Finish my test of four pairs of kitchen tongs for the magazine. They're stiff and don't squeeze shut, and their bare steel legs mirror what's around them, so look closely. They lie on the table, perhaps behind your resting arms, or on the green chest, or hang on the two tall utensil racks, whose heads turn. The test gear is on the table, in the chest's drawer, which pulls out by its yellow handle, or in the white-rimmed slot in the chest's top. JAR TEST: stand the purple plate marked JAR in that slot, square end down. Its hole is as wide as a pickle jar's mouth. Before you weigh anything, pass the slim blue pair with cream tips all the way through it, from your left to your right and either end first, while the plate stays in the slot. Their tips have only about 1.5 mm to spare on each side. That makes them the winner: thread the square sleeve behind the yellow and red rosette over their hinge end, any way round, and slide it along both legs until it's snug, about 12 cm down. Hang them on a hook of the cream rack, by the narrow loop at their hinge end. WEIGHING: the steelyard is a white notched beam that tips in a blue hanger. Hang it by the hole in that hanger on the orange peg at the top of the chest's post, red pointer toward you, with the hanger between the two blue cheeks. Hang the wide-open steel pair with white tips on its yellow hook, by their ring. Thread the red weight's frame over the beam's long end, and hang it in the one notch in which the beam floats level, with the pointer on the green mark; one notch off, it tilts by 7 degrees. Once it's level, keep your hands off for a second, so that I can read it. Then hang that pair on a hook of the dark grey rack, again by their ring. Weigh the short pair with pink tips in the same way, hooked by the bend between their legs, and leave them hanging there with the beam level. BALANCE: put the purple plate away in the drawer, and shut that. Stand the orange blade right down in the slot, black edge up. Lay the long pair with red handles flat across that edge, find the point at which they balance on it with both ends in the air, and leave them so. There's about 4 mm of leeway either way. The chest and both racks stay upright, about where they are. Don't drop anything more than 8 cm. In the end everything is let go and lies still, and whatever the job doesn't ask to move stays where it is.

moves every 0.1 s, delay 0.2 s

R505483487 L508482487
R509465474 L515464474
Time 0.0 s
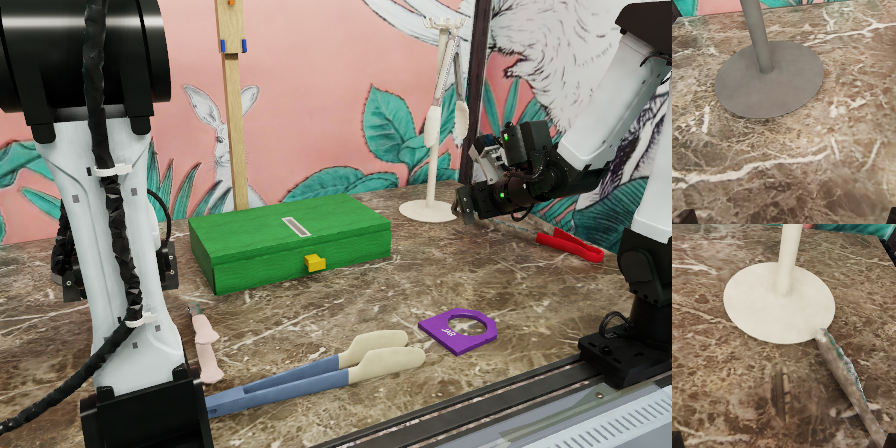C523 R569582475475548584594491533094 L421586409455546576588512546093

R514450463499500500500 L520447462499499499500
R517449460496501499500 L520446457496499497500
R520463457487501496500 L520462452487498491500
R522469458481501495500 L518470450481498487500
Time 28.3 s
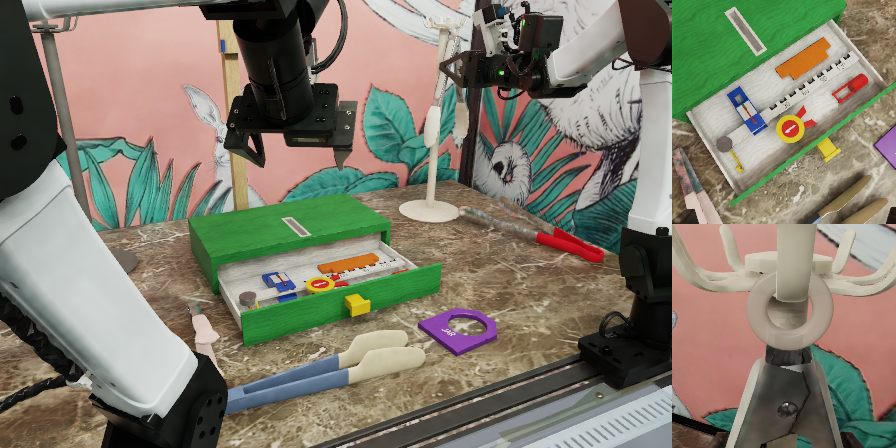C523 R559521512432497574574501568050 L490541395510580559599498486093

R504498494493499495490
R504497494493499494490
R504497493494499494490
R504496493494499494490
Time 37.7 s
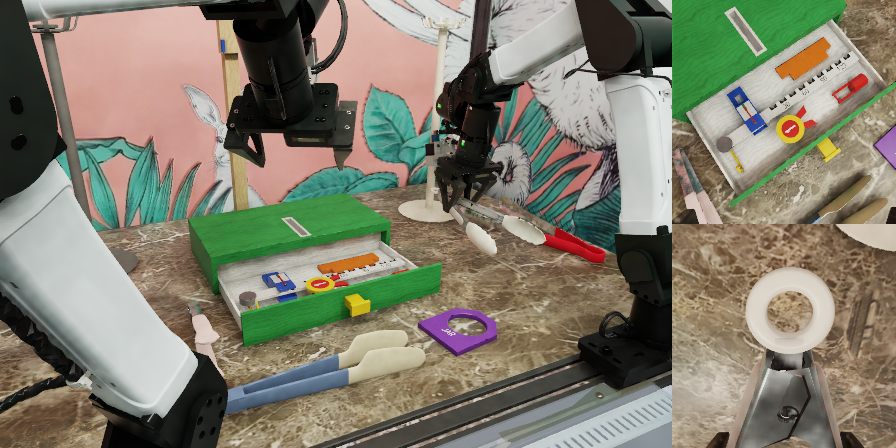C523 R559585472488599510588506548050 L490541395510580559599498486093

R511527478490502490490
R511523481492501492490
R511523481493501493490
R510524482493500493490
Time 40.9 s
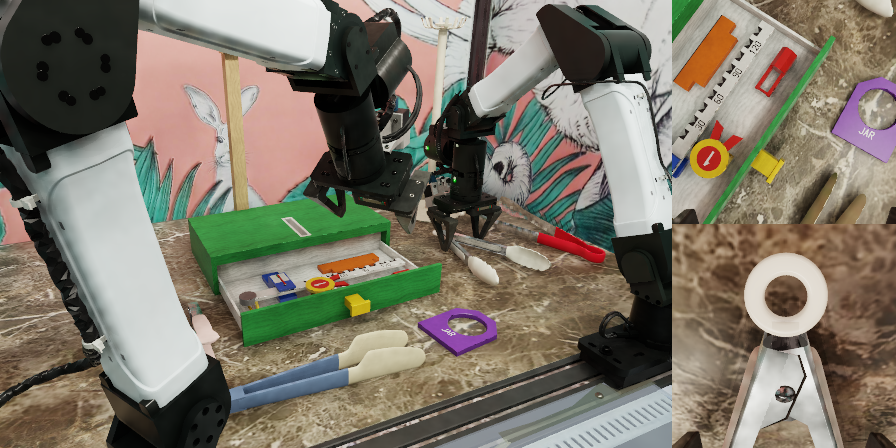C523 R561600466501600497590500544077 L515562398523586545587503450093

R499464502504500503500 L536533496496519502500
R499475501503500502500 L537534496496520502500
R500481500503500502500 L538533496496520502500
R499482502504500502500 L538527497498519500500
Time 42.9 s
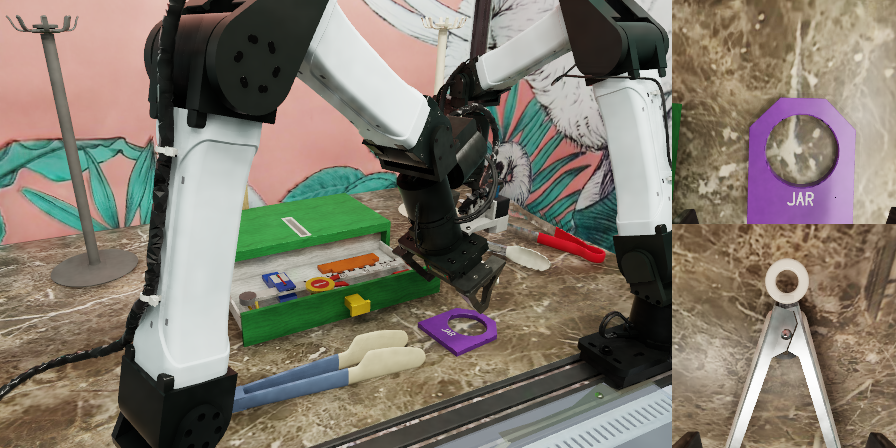C523 R561587467499600501590501544077 L542588398534591524555501416093

R500503499 L505503495498503499500
R500502499 L505503496498503499500
L503502497
L502500499
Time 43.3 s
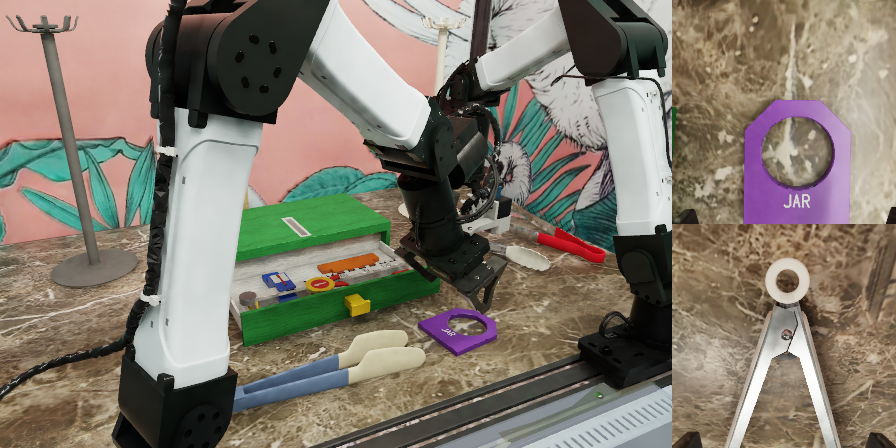C523 R561588467499600500590501545077 L543588398535591523554500416093

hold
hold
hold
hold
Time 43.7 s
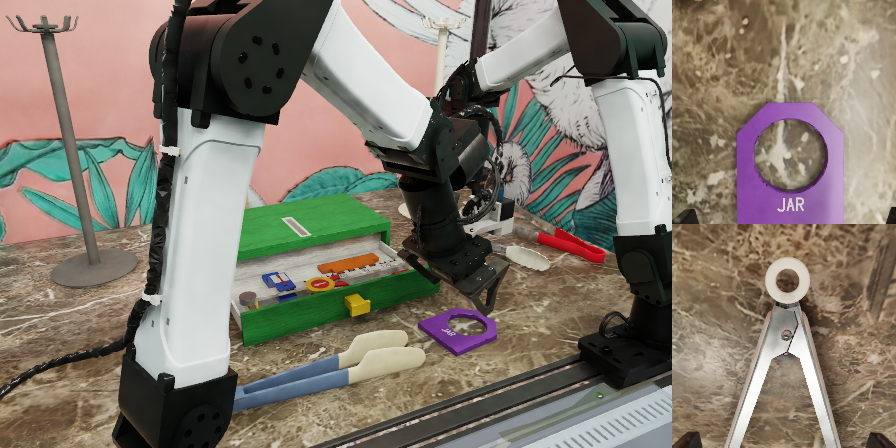C523 R561588467499600500590501545077 L544588397536591521552499415093

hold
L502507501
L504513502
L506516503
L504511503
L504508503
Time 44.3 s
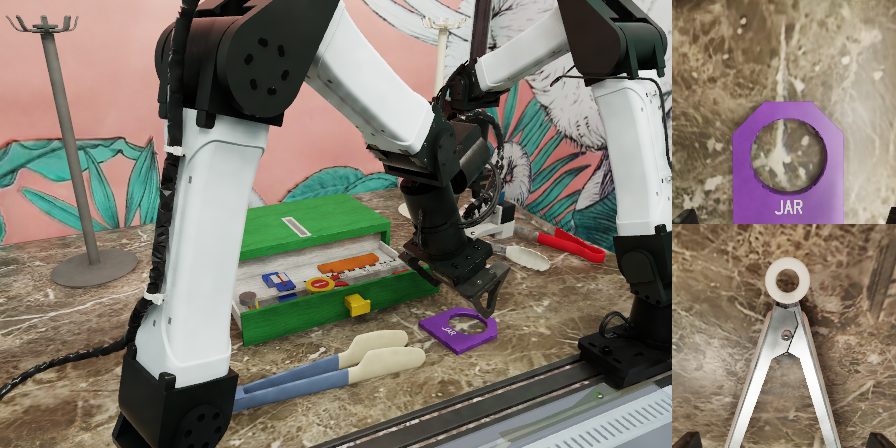C523 R561588467499600500590501545077 L545590397536591521552499415093

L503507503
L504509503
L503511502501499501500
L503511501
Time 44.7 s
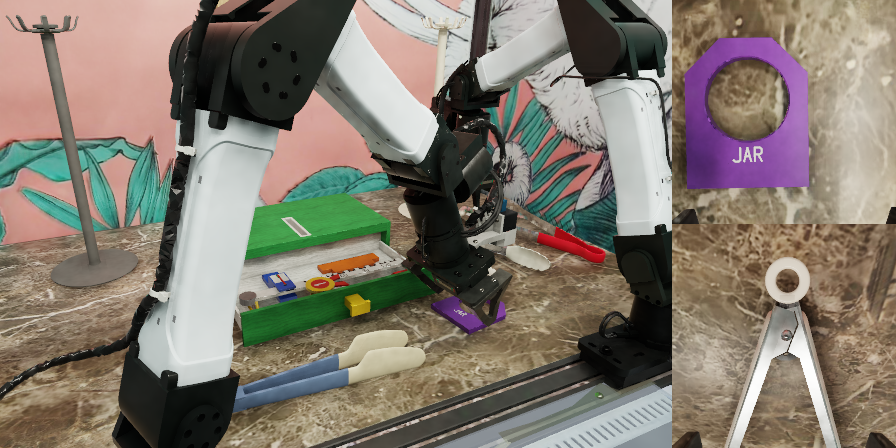C523 R561588467499600500590501545077 L546593398536591521552499414093

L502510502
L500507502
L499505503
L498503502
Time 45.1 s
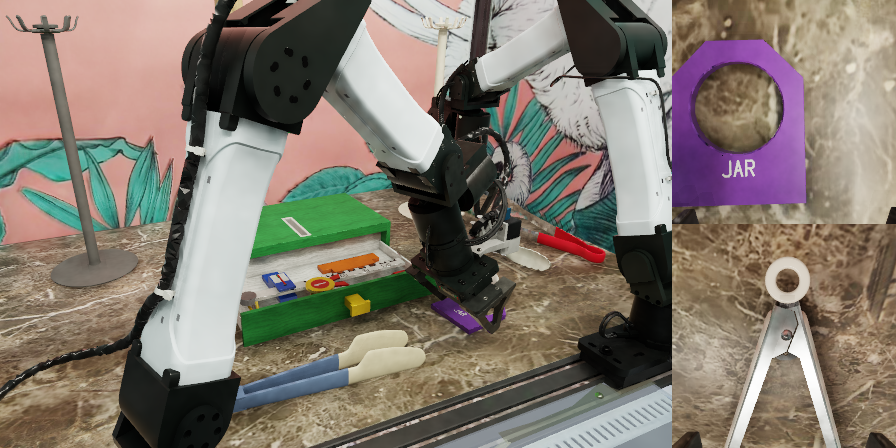C523 R561588467499600500590501545077 L547596398536591520551499414093

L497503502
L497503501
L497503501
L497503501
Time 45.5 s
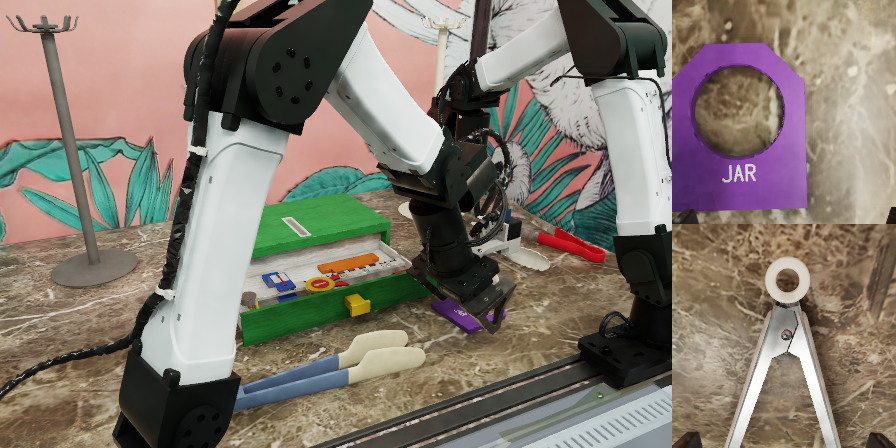C523 R561588467499600500590501545077 L548596399536591521551499414093

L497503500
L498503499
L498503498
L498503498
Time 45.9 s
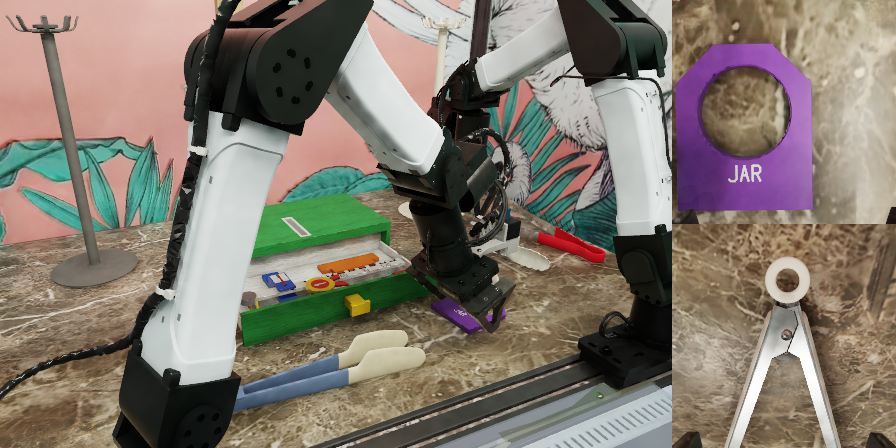C523 R561588467499600500590501545077 L547596399535591522552501415093

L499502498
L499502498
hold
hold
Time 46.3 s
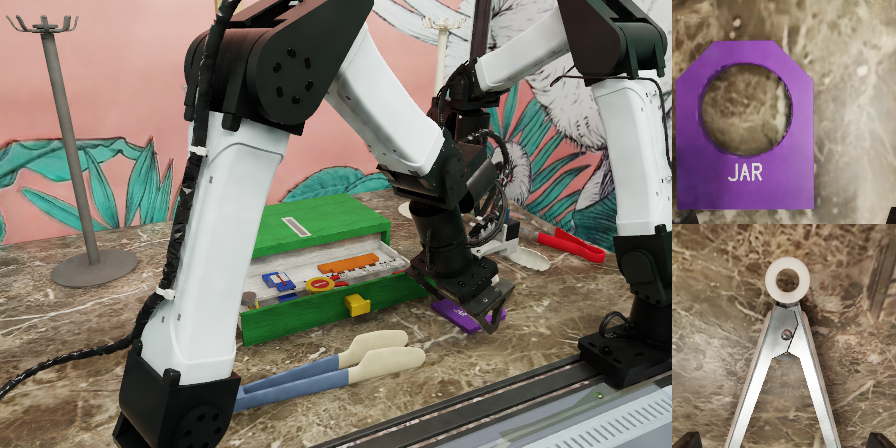C523 R561588467499600500590501545077 L547597399535591522552501415093

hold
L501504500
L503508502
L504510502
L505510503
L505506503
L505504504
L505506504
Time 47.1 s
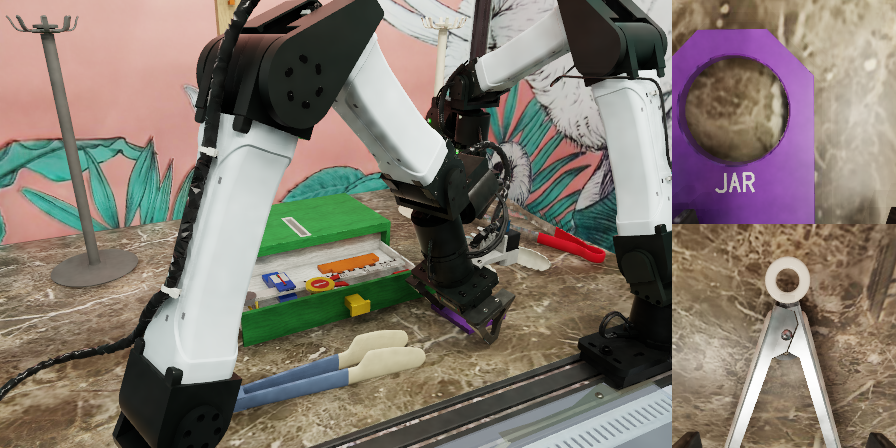C523 R561588467499600500590501545077 L548600399534592521552500415093

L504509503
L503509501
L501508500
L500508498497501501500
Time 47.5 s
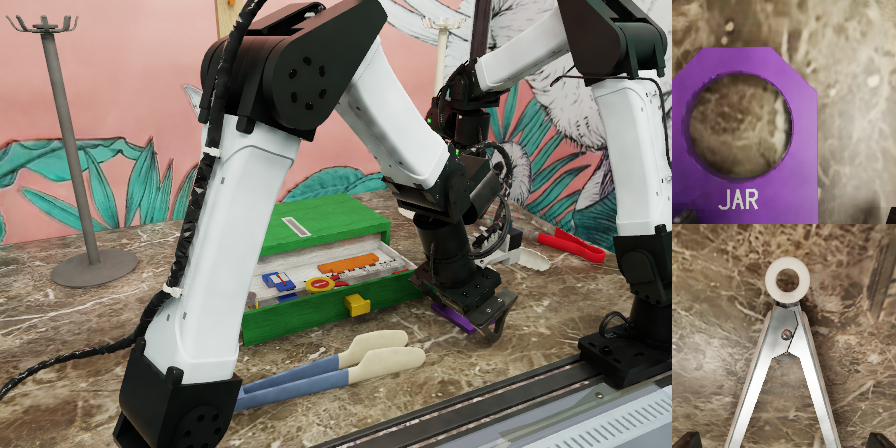C523 R561588467499600500590501545077 L549601400536590524552502415093

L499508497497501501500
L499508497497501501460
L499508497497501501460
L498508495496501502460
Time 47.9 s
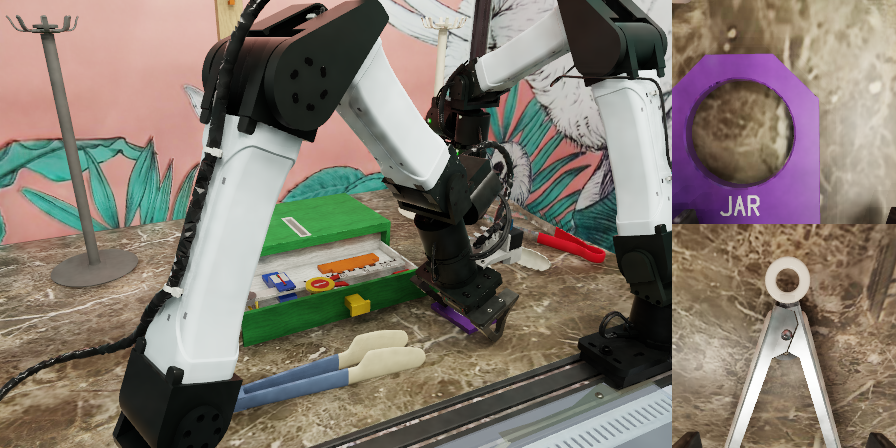C523 R561588467499600500590501545077 L550601401536590525553502415084

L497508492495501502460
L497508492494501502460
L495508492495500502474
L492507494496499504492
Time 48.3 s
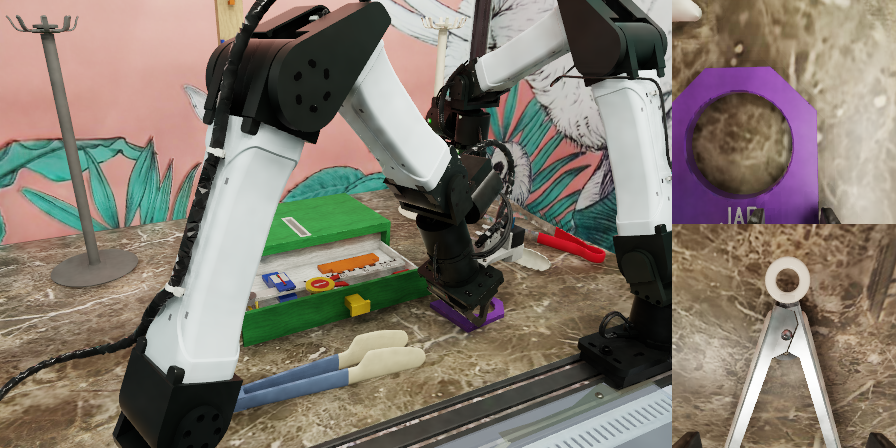C523 R561588467499600500590501545077 L551600402538589525552502415018

L493507493496500504500
L492507493496500504500
L492507493497500504500
L493507493497500504500
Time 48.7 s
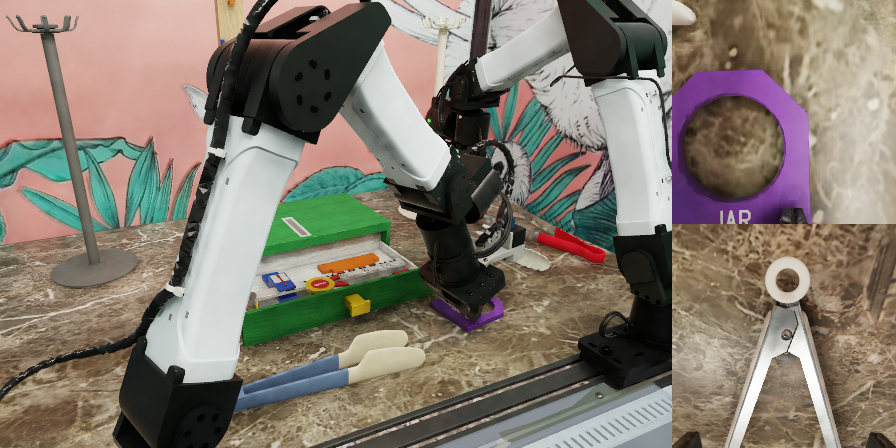C523 R561588467499600500590501545077 L551600402538589525552501415000

L492507493497500504500
L492507493497500504500
L492507493497500504500
L492507493497500504500
L492507493497500504500
L492507493497500504500
L493507493497500504500
L496503496498500502540
L499499500500500500540
L492492498500499502540
L484484498501498504540
L478477496501497505540
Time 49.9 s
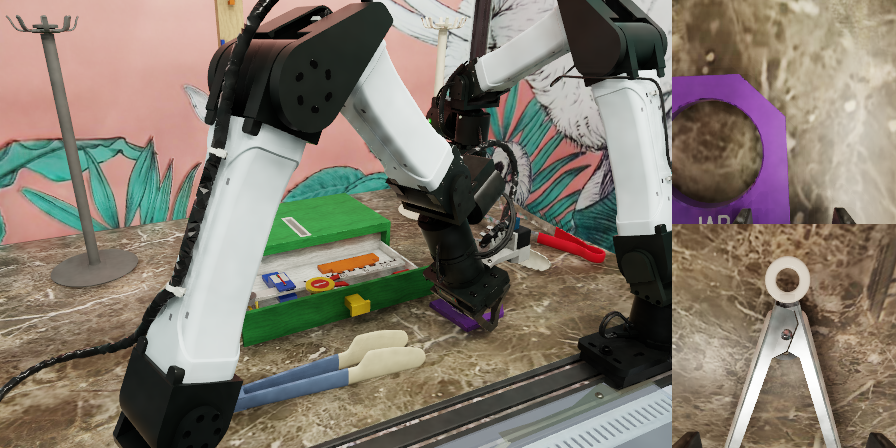C523 R561588467499600500590501545077 L553600400541589521550498413043

L475470495501497505528
L474463495502497503512
L478455498504497501505
L485459503506498499500
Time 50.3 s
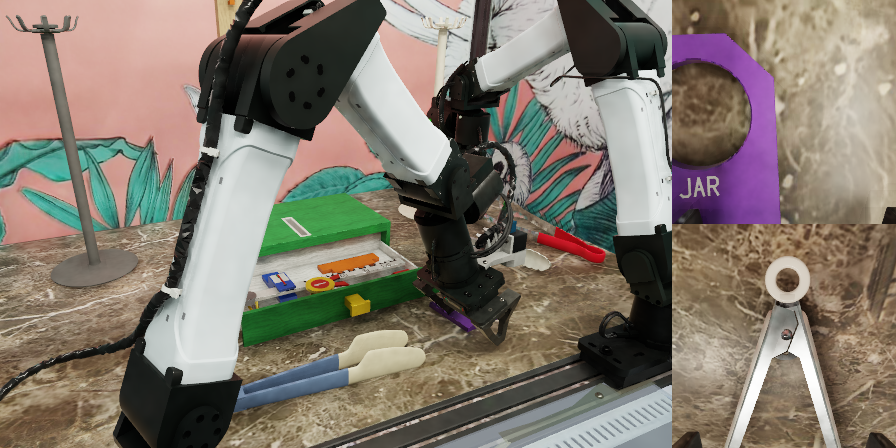C523 R561588467499600500590501545077 L549599396536592516550496413091

L491468507506498499500
L494477509506498499500
L496479510507498498500
L498478512508498497500
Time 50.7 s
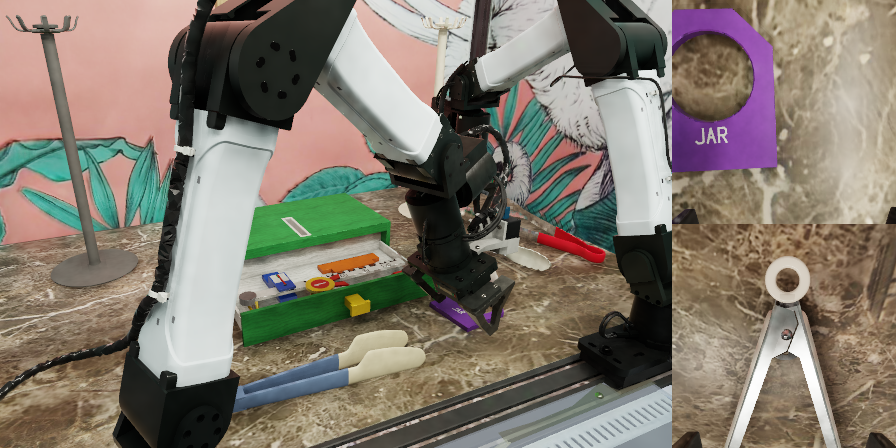C523 R561588467499600500590501545077 L545594393534593515550495414093

L498478513508498497500
L499479512507498497500
L500485509506499498500
L502492505504500499500
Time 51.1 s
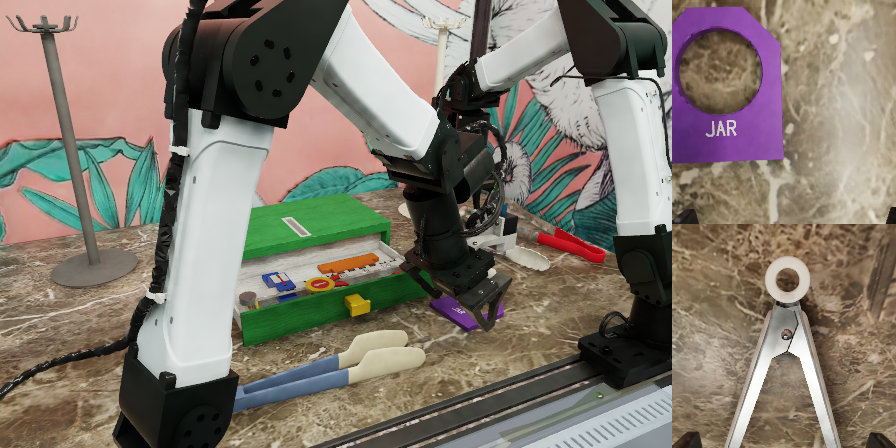C523 R561588467499600500590501545077 L544591394534593517552497414093

L502497503
L503498502
L503498501
L503499501
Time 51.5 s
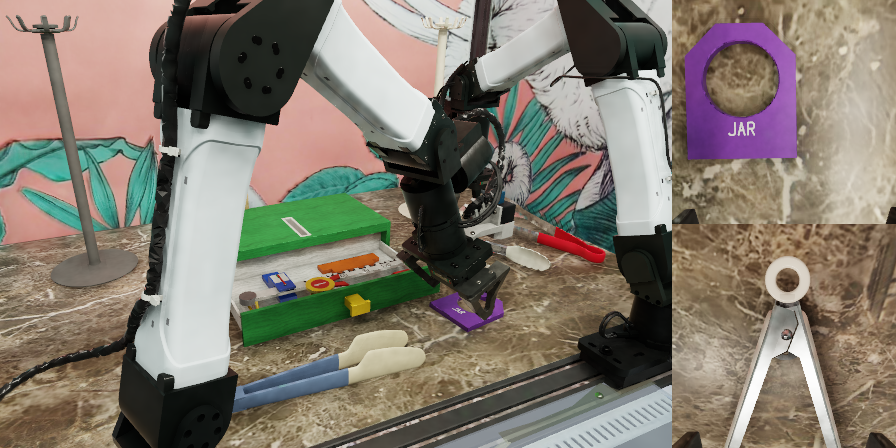C523 R561588467499600500590501545077 L543589396534592521552500415093

L502499501
hold
hold
hold
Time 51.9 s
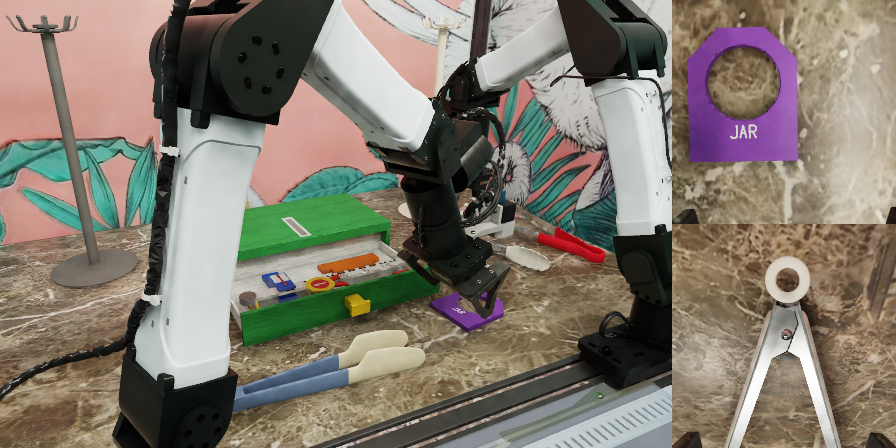C523 R561588467499600500590501545077 L544589396534591521552500415093

R500500495500495501516 L488493497501496499500
R499500489500490501516 L474487494502492498500
R498499486501486502509 L463482491503489498500
R495493487503482504500 L458480492503486498500
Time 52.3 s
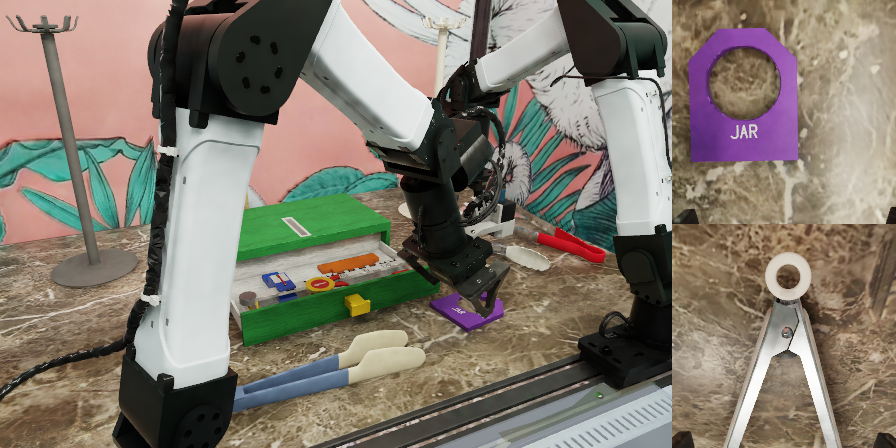C523 R561589466500600498589501546088 L543588396535591522552501415093

R492489488505480506500 L458483493503485499500
R491490489505480506500 L458489491502485500500
R492492488504479506500 L456491489501484500500
R492493487504478505500 L455492488501484500500
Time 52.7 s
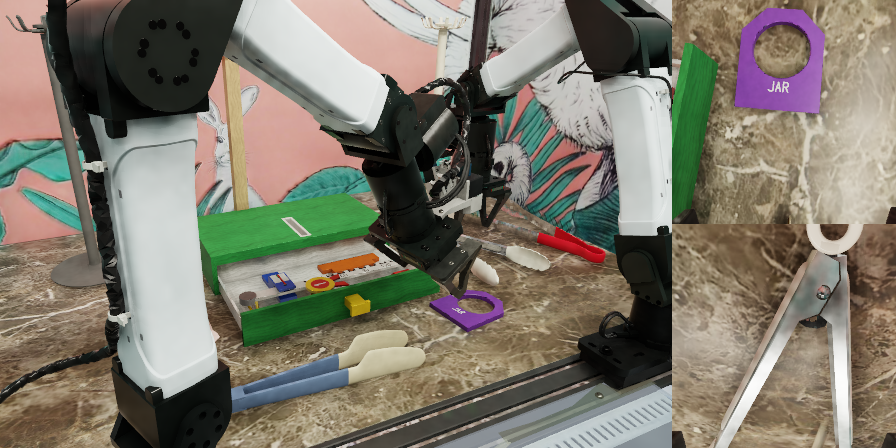C523 R562590459499600497581503558092 L531579394536588532562503421093

R492493488504480505500 L459494488500485500500
R492492485504478506500 L461496488500486501500
R491492483504475506500 L462498488499487501500
R492492480504472507500 L460499487499486501500
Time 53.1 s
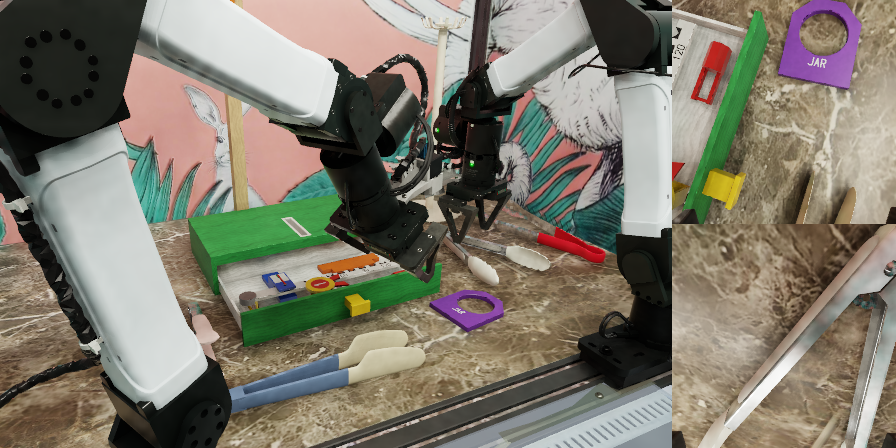C523 R562589454497600497569504572092 L520572391534584542572505431093

R491493479504471507500 L459498487499486501500
R491493478504471507500 L471503489498490502500
R491494478504471507500 L482509492496493503500
R491494478503470507500 L491514493494496503500
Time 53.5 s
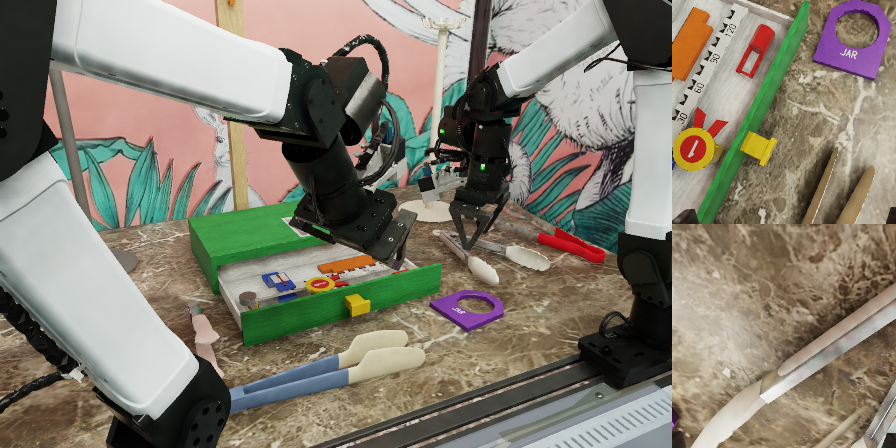C523 R562589446494600497550506586092 L509567389531581550580506440093

R492494478503470507500 L493515494494497503500
R492494478503470507500 L494515494495497503500
R492494477503471507500 L494514495495498503500
R492494476503471508500 L495512496496498503500
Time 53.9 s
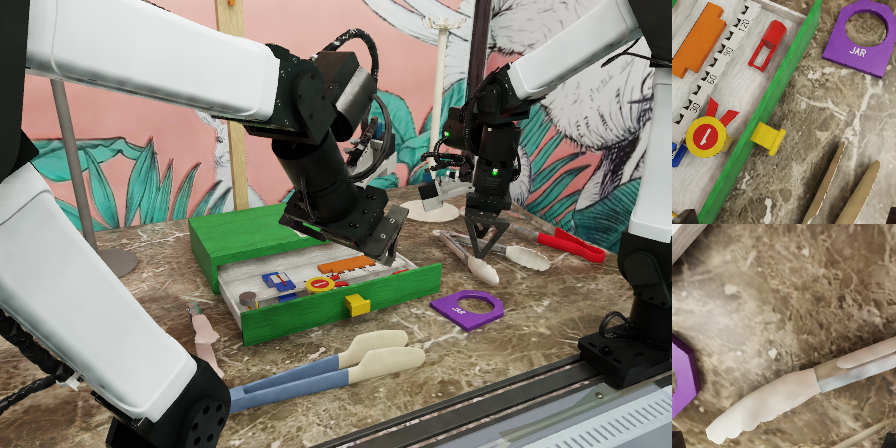C523 R561588438491600495524507597092 L507567388529581551582506443093

R492495476503471508500 L497508498497499502500
R492495475502470507500 L498505499
R492495476502470507500 L499502499
R493496483502478506500
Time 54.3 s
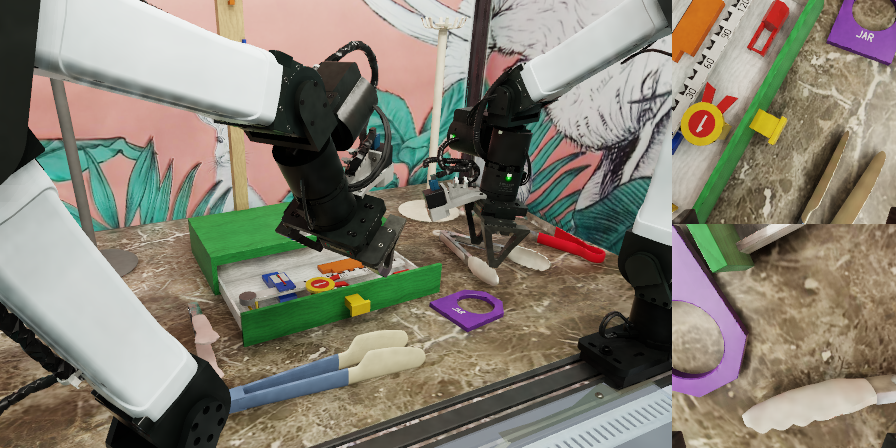C523 R561588430488599494497506600092 L506570387527584548582506444093

R495496484501480506500
R495496484501482505500
R494497483501482505500
R495497487500486504500
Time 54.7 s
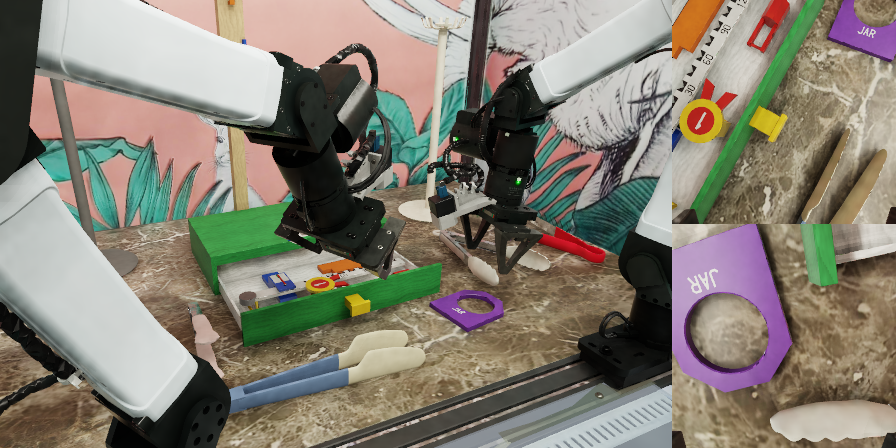C523 R560587424486599493476504597092 L506570387526584548582506444093

R495497489500488504500
R496497489500489504500
R496497487500488504500
R496496487500488504500
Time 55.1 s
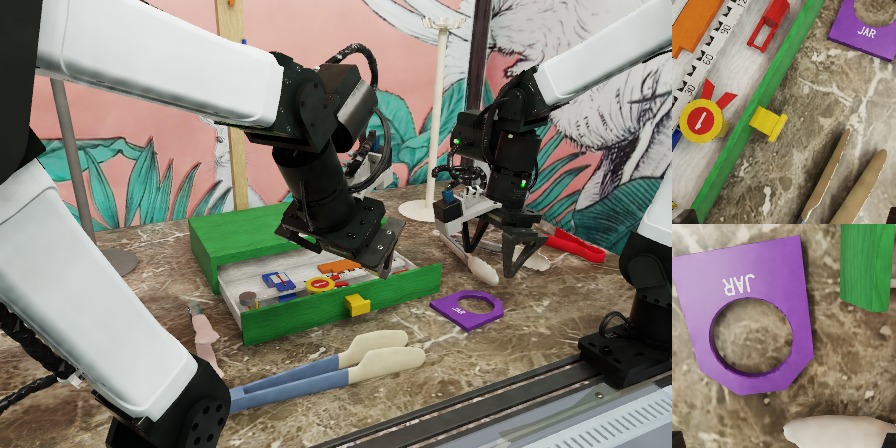C523 R560587421485599491464503593092 L506570387526584548582506444093

R496496488500488504500
R497497489499490503500
R498497491499492503500
R498497493499495503500
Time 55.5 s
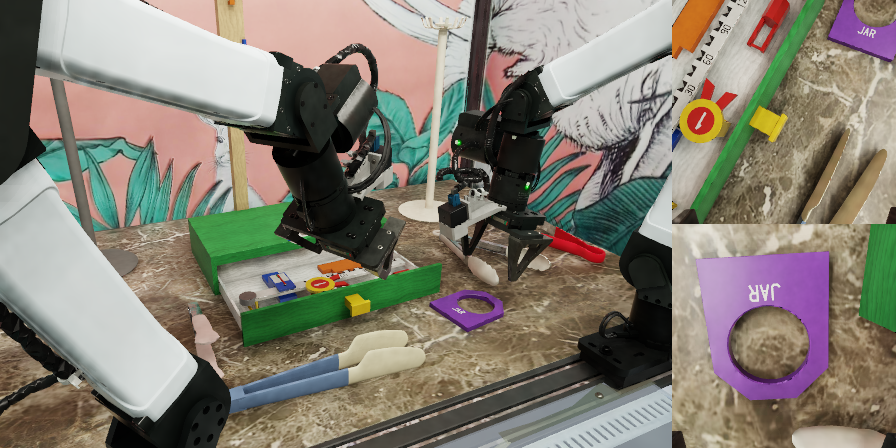C523 R559587418485598491455501589092 L506570387526584548582506444093

R498497494499496502500
R497497495499497502500
R497497495499497502500
R497497496499498502500
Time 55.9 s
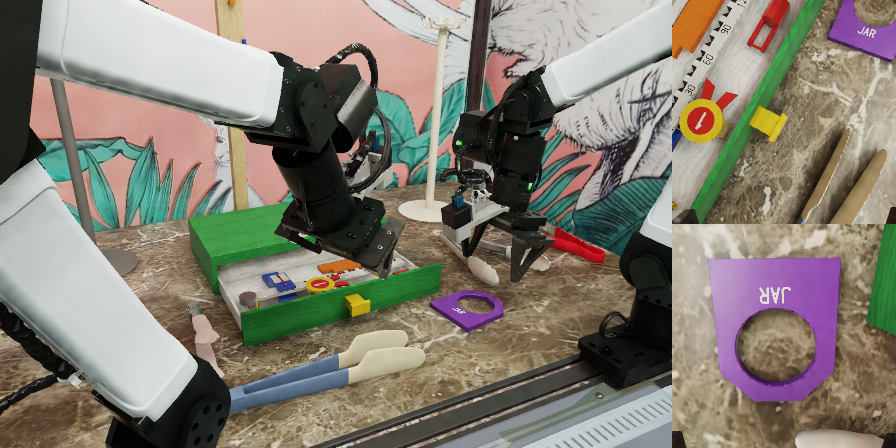C523 R559587417484598490452501588092 L506570387526584548582506444093

R498497496
R498498497
R499499498
hold
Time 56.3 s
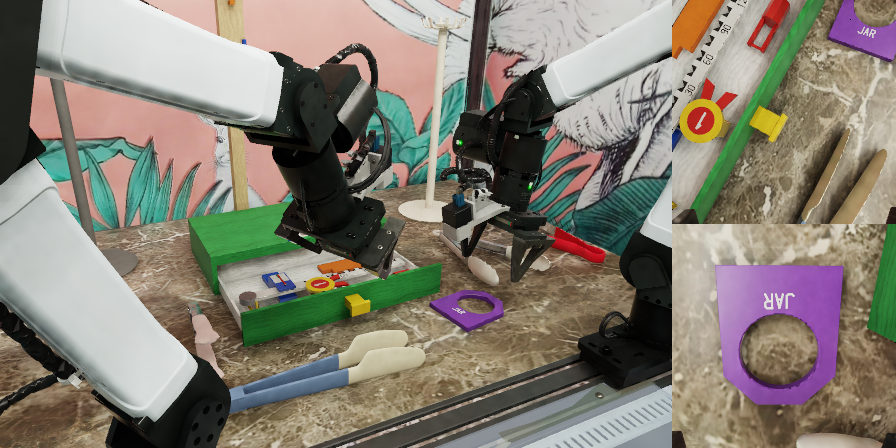C523 R559586417483598490450501587093 L506570387526584548582506444093

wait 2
R499507500
R498513499
R497517499
R496513501
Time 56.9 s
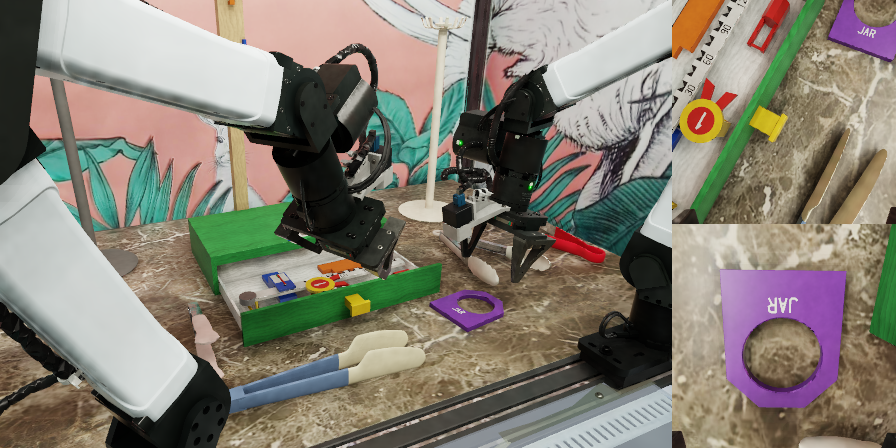C523 R559587416483598489450501586093 L506570387526584548582506444093

R495512503
R495511503
R496512502500501500500
R496513501
